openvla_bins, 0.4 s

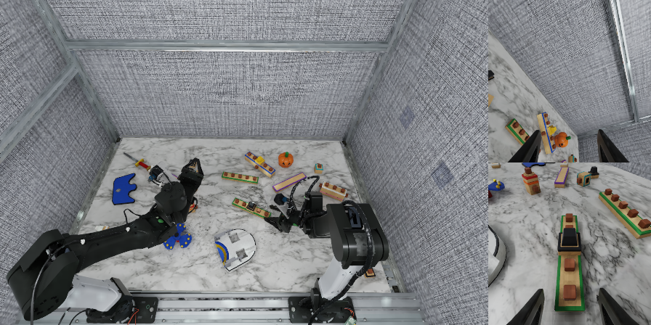R 98 193 924, -81 -4 58, 45 -69 57, 54. L -168 13 796, 10 -73 67, 46 -56 -69, 55. Camera 869, 1 -64 -77

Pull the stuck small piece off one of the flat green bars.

114 128 135 128 125 126 145 128 128 128 128 128 128 148
